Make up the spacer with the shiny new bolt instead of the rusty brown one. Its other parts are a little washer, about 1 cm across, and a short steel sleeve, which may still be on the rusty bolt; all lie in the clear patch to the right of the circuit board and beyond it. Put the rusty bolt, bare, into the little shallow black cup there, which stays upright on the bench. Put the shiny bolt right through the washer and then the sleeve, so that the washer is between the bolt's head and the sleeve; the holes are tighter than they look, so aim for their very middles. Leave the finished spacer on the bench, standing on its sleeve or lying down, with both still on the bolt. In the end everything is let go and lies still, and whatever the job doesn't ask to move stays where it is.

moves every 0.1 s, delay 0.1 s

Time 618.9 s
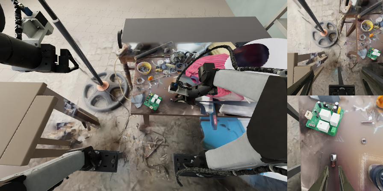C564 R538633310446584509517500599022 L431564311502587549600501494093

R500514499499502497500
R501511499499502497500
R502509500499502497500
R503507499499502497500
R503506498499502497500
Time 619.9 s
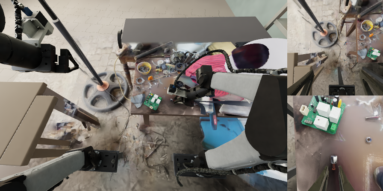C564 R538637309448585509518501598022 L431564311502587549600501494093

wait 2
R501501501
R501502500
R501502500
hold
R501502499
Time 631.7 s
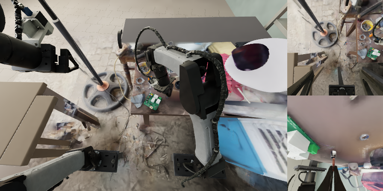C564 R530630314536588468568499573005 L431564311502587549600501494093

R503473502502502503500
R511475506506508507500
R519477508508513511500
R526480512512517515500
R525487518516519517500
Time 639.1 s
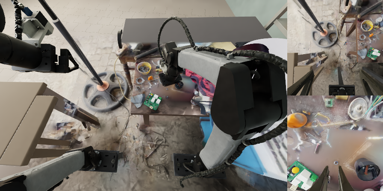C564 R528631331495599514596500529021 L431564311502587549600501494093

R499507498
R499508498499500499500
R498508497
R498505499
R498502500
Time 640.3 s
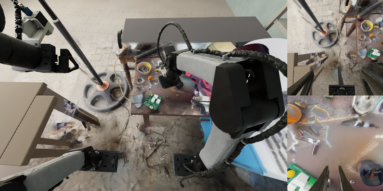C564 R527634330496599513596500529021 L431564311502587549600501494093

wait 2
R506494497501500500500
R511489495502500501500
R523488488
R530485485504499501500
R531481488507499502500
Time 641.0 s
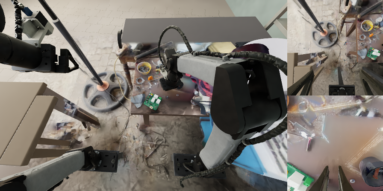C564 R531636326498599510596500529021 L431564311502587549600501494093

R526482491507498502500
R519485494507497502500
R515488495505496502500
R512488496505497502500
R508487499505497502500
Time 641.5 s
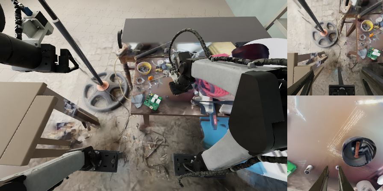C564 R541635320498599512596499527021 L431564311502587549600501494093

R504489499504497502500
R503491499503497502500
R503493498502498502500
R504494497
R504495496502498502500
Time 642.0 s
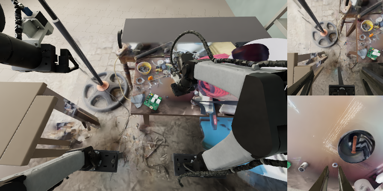C564 R543635319498599511596498528021 L431564311502587549600501494093

R503493498502498502500
R501490501503498502500
R500488503504498502500
R500488503504499502500
R500488503503499502500
R500488503503499502500
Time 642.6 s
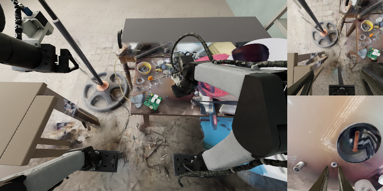C564 R544637317499599510596498529021 L431564311502587549600501494093

R500490503503499502500
R500492502502499502500
R500496501
hold
hold
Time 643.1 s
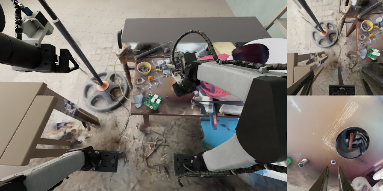C564 R544634318497599514596499530021 L431564311502587549600501494093

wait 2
R500503500
R499506500
R499509501
R499509500
R499512499
R499515498
R499515497
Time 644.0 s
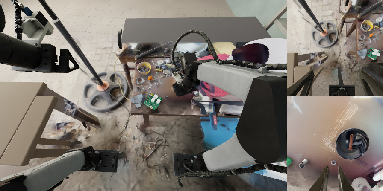C564 R544634319496599514595499530021 L431564311502587549600501494093

R499514497
R499513497
R499513497
R500513496
R500513496
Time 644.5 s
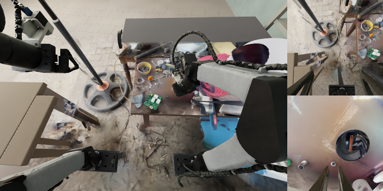C564 R544635319496599515595499530021 L431564311502587549600501494093

R500511496
R500507498
R500502500
hold
hold
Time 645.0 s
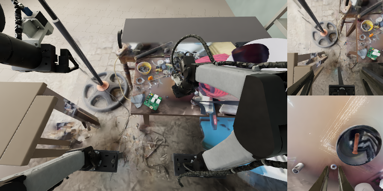C564 R544638318496599512595500530021 L431564311502587549600501494093

R500500500501500500495
R500500500501500500495
R500500500501500500494
R501500500500500499494
R501500499500500499494
R501500499500500499495
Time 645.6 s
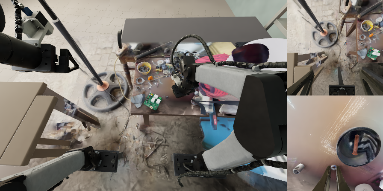C564 R544638318496599513595500530013 L431564311502587549600501494093

R501500499500501499495
R501500499500501499495
R501500498500500499495
R501500498499500500495
R501500498499500500507
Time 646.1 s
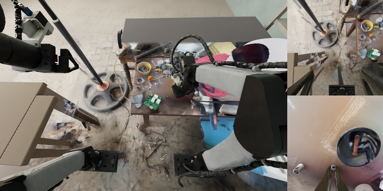C564 R544638318496599514595500530010 L431564311502587549600501494093

hold
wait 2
R500487502501500500500
R499474504502500500500
R486467502503500500500
R474462504505500500500
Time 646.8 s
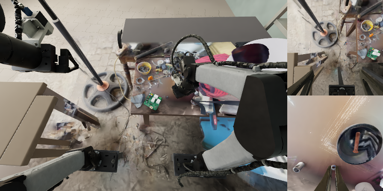C564 R544637317496599512595500530010 L431564311502587549600501494093

R469465504506500501500
R469475502505501501500
R474484501503503501500
R478488501503503501500
R480489503504503501500
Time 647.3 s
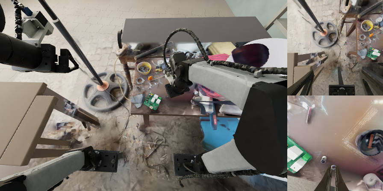C564 R533631315497599513595499532010 L431564311502587549600501494093

R484489506504502501500
R490492505504502501500
R493494505503502501500
R495497504
R495499502501501501500
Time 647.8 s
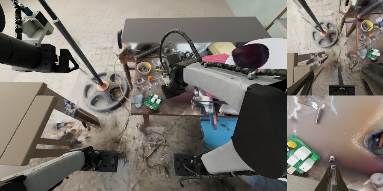C564 R529631314497599513595499530010 L431564311502587549600501494093

R495502500
R495501501
R495500502
R495498504
R495497505
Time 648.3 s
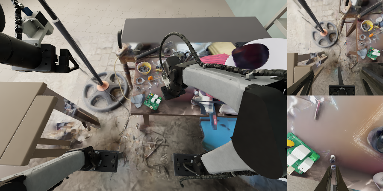C564 R529632313497599512596499529010 L431564311502587549600501494093

R495497505
R495497505
R496497504
R497497504
R498497503
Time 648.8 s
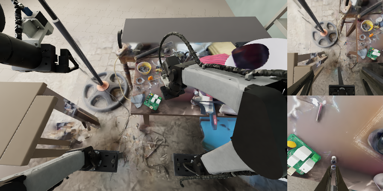C564 R529632313497599513596499529010 L431564311502587549600501494093

R499498503
R499498503
R499498502
R499498502
R500498502
R500498502
R500498501
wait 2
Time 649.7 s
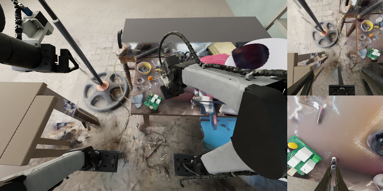C564 R528632314497599514596499529010 L431564311502587549600501494093

hold
R500502501
R501505501
R502508502
R502509502
R502509500
R503509498
R503509497497500499500
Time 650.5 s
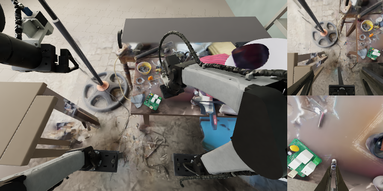C564 R528631316496599516596499529010 L431564311502587549600501494093

R503510496497500499500
R503510496497500499500
R503508496
R502505497
R502503497
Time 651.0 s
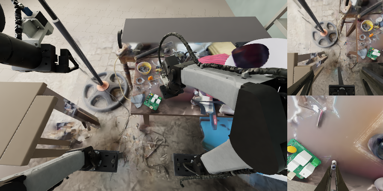C564 R528633315496599515596499529010 L431564311502587549600501494093

R501503497
R501502497
R501501499
hold
hold
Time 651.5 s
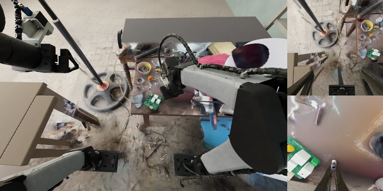C564 R528634314497599513596499529010 L431564311502587549600501494093

hold
R500499500500499500514
R500499500500500500512
R500499500500500500507
hold
hold
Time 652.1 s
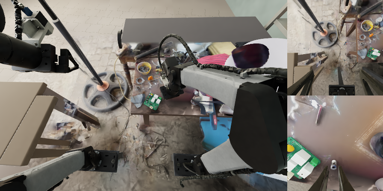C564 R528634314497599513595499530022 L431564311502587549600501494093

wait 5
R499494503
R498489505502500501500
R498484507503500501500
R497481507504500501500
R496477508502501500500
R494474510500503500500
R486478522492508499500
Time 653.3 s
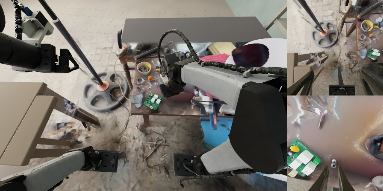C564 R528630317496599514596499530022 L431564311502587549600501494093

R479489530484514497500
R475501534476519496500
R474507526470521495500
R479513511471519496500
R484518500473517497500
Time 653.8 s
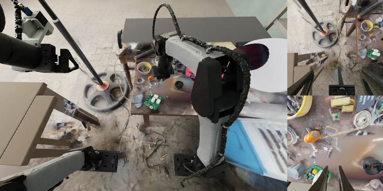C564 R518627339499600501599501514022 L431564311502587549600501494093

R494521480478511497500
R498521475483507497500
R500512475488504498500
R498505484493503499500
R497502489495502499500
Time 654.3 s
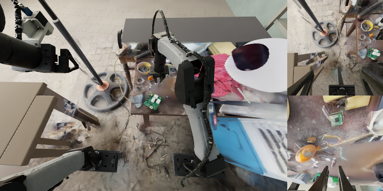C564 R516634339501599484600500503022 L431564311502587549600501494093

R498502490496501499500
R498502490496501499500
R498502490496501499500
R497502491496501499500
R497501493
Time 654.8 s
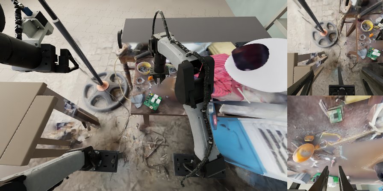C564 R516634337501598482600499501022 L431564311502587549600501494093

R498501496
hold
hold
R501501501
R501501502
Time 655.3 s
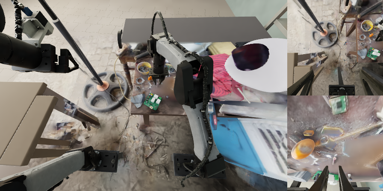C564 R516634335501598479600499501022 L431564311502587549600501494093

R500500502
R500500502
R500499502
R500499502
R500499502
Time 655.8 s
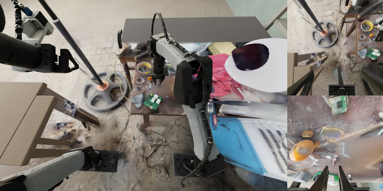C564 R516635335501598479600499501022 L431564311502587549600501494093

hold
hold
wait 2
R501503499500499500500
R501506499
R501509499500497500500
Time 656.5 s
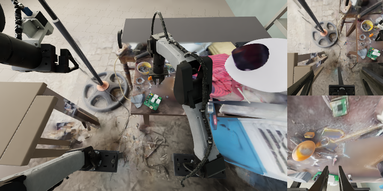C564 R515634336501598479600499501022 L431564311502587549600501494093

R501511499501497500500
R501509501501496501500
R501506502502497501500
R500501504503497501500
R500501503502497501500
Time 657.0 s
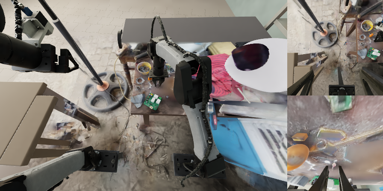C564 R516637335502597478600499502022 L431564311502587549600501494093

R500501503502498501500
R500501503502498501500
R499501503
R499501502
R499501502
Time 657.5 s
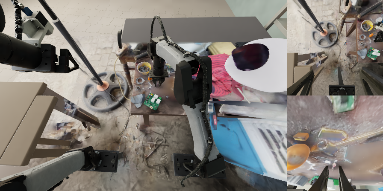C564 R516638335502598478600499504022 L431564311502587549600501494093

R500501503
R500501502
R500501502
R499501502
hold
R500500501501500500495
R500500501501500500495
R500500501500500500494
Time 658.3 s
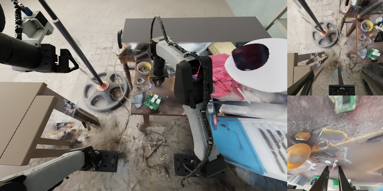C564 R516638335501598479600500505019 L431564311502587549600501494093

R500500500500500500494
R500500500500500500494
R499500501500500500495
R500500500500500500495
R500500500500500500495
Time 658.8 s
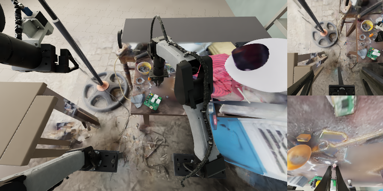C564 R516638335501598480600500505009 L431564311502587549600501494093

R500500499499500500495
R500500499499500500495
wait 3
R499500499499500500507
hold
hold
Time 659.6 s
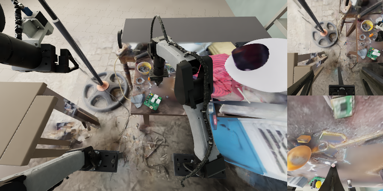C564 R516638336501598480600499505002 L431564311502587549600501494093

R500500498
R501500497
R501500497
R501500497
R501500497
R501500497
R501500497
R501500497
R501500497
R501500498
R501500498
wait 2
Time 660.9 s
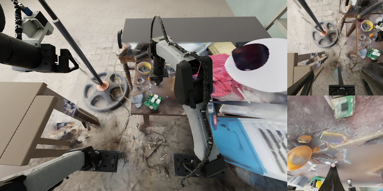C564 R516638336501598480600500505002 L431564311502587549600501494093

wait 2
R499488502501500500500
R499475504503500501500
R501469504511501501500
R503466503519502502500
R506468501526504502500
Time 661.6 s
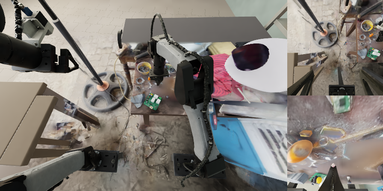C564 R517636333502598479600499505002 L431564311502587549600501494093

R504464511536504503500
R502467520541505503500
R501473522541505502500
R501478523540505502500
R502479522540505501500
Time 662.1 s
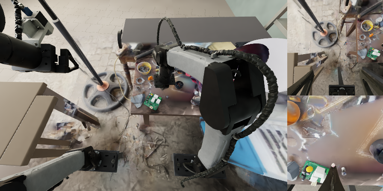C564 R522631324502600503600498501002 L431564311502587549600501494093

R503476521540506501500
R503472522541506502500
R503469523542506502500
R503468522542506502500
R502468522542506501500
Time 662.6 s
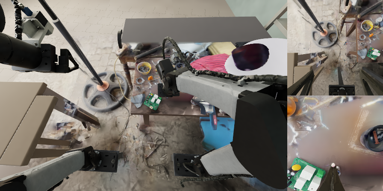C564 R527632318505594533600496498002 L431564311502587549600501494093

R502467522542507502500
R502466523542507502500
R503464522543507502500
R503462521544507503500
R503460520544507503500
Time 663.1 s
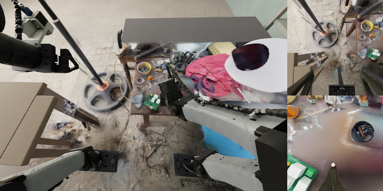C564 R530634314509578561600493494002 L431564311502587549600501494093

R503457519544507503500
R502455518545507503500
R502457516543507503500
R502459516541507503500
R502461514536506503500
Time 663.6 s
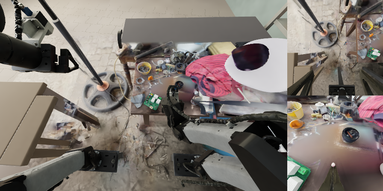C564 R533634313514552584599492489002 L431564311502587549600501494093

R502466512529505504500
R501470510522504505500
R500475509518504505500
R499479508516503505500
R499479507515503505500
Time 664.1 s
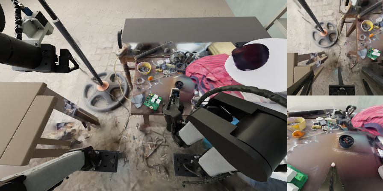C564 R534632314516535592599493485002 L431564311502587549600501494093

R499480506512502504500
R498480505510502504500
R498481505509502504500
R498481505509502504500
R498481505509502504500
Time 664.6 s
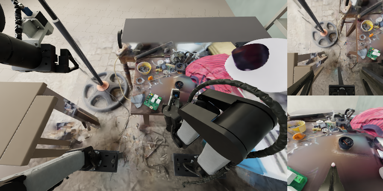C564 R534632315517531594599494484002 L431564311502587549600501494093

R498483505508502504500
R499486504506501503500
R499490503504501502500
R499493503503500502500
R499495502
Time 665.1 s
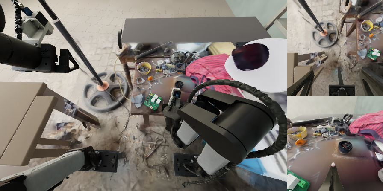C564 R534629315517526595598497483002 L431564311502587549600501494093

R499496502
R499498501
hold
hold
hold
hold
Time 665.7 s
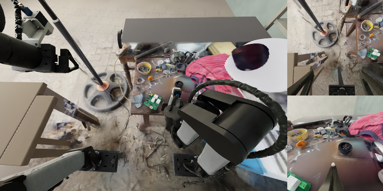C564 R534627316517524595598499482002 L431564311502587549600501494093

hold
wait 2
R498487499500500501500
R497474498501500501500
R489474486
R483489476
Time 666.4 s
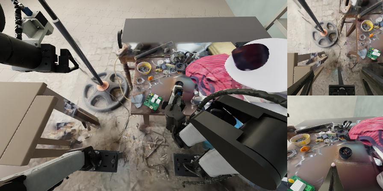C564 R533619316516520597599503483002 L431564311502587549600501494093

R484510471493501497500
R493518473492504496500
R499515477494506497500
R501512480495506497500
R502510483496506498500
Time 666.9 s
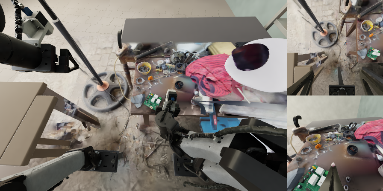C564 R523617307511522597599503488002 L431564311502587549600501494093

R503507487497506498500
R504505491498506499500
R504506492498505498500
R503507492498504498500
R502507492498504497500
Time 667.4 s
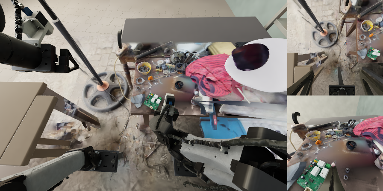C564 R522619303513525596599501486002 L431564311502587549600501494093

R501506492498504498500
R502505493498504498500
R504504495499504498500
R505503497499504498500
R505502498500503498500
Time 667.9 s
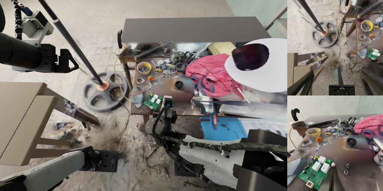C564 R521620301514527595599500485002 L431564311502587549600501494093

R504501498500503499500
R504501498
R504501498
R502500499
hold
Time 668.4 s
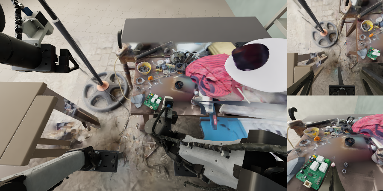C564 R522621301517527595599499483002 L431564311502587549600501494093

hold
hold
hold
hold
R501502504494499501500
R503503507487498502500
